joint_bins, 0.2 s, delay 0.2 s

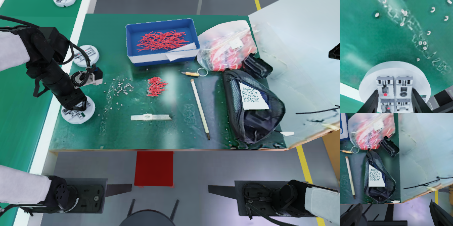R joints -12 78 99 -84 -5 -10, 281 -353 307, 47 -1 -88, 0 -100 1, 92. L joints 1 99 67 -62 0 47, 283 316 60, -7 1 -100, -72 -69 4, 43. Camera 46 11 553, 39 0 -92, 1 -100 0

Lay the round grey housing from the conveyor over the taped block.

128 128 128 128 128 128 255 91 137 139 127 128 92 0
